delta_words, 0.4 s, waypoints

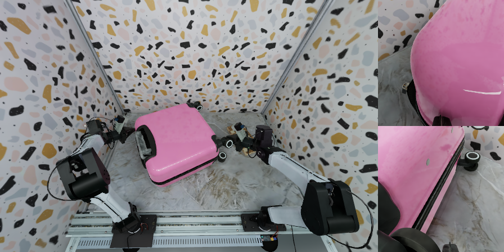R 233 622 439, -68 43 60, 66 -1 75, 0. L -322 627 494, 65 36 67, 72 -1 -69, 0. Camera 802, 1 77 64, 100 -1 0

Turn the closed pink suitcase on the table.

R left 43 up 11 near 76 tipaway 1 cw 2 tipleft 2 L right 7 up 2 away 41 cw 5 tipright 1
